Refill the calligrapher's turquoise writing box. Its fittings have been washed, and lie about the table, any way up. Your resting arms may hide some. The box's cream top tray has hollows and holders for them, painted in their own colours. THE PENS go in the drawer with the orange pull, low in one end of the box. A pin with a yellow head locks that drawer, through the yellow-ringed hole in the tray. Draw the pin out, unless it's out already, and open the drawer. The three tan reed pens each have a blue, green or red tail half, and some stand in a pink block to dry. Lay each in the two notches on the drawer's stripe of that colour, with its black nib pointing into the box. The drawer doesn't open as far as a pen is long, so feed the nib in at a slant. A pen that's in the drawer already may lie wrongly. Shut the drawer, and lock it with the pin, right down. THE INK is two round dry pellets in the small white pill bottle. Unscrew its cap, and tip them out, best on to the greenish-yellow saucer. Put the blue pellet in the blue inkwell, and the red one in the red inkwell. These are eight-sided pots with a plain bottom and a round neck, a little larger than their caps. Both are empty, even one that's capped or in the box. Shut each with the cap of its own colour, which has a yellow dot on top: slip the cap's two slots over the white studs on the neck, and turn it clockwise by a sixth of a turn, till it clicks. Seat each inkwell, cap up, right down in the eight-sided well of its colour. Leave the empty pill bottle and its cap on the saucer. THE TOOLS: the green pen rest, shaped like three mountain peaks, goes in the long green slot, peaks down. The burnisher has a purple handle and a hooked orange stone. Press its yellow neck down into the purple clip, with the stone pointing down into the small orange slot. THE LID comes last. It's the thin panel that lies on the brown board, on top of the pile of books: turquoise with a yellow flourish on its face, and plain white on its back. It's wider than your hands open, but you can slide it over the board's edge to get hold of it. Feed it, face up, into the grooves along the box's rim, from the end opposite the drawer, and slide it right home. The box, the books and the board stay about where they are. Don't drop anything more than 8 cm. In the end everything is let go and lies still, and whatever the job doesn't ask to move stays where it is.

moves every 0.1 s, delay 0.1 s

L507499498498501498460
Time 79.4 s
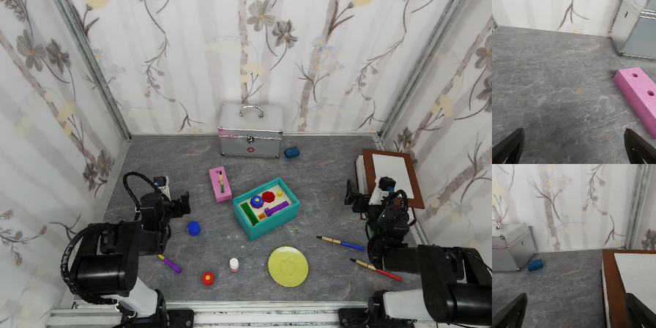C552 R594677374500506600600508500097 L437700377505543590600491499096

L514499497495503496460
L531495489488506491463
L545487483484509487484
L554481470479510485492
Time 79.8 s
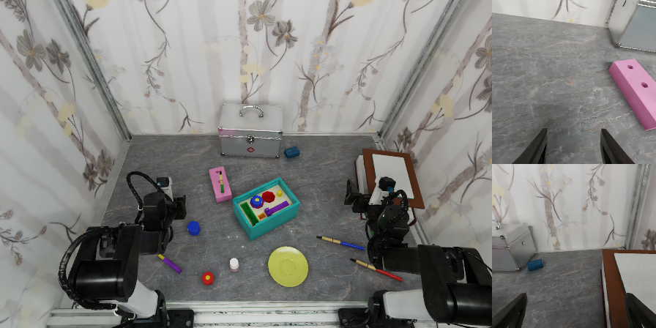C552 R594677374500506600600508500097 L443700375511549586599486495043

L556485457473510484500
L552492444468509486500
L547495439465508489500
L546492456468509497500
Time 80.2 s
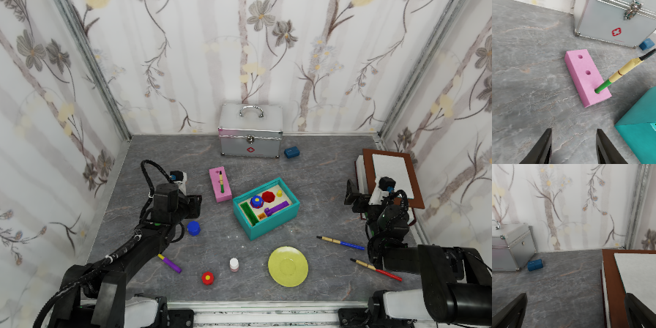C552 R594677374500506600600508500097 L461690364529562573595471487043

L548486476473511503500
L556485502481513510500
L561489519486514515500
L567498524491515518500
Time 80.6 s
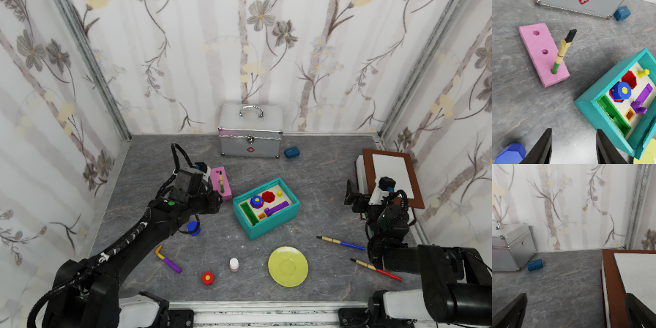C552 R594677374500506600600508500097 L482683364537576554593471477043

L570501526495516520500
L571507519498517520500
L573511516500517521500
L563520507501515519500
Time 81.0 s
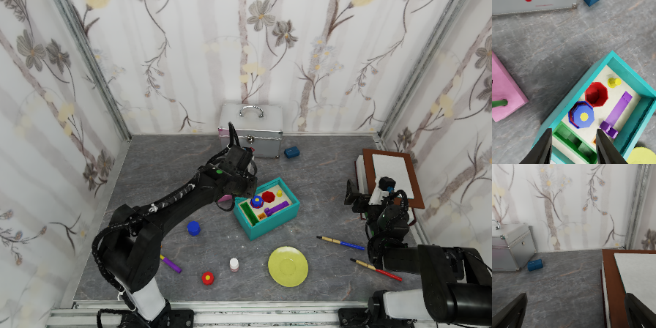C552 R594677374500506600600508500097 L510684374534583544590485460043

L554526502501513518500
L531525498500508514500
L516519499501505511500
L503510500501502507500
